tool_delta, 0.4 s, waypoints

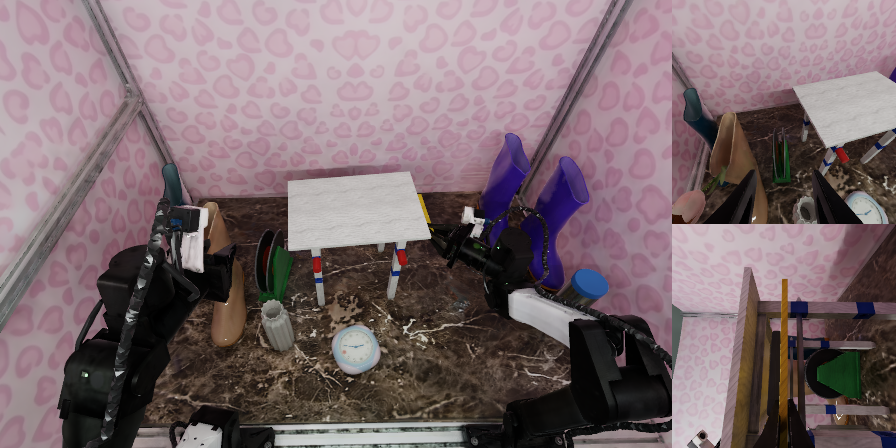R 197 640 512, -78 0 63, 0 100 0, 5. L -205 476 345, 18 34 92, 98 0 -19, 44. Camera 892, -2 77 64, 100 2 0

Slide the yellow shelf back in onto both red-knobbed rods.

R506502498500503500495 L500500500500500500501
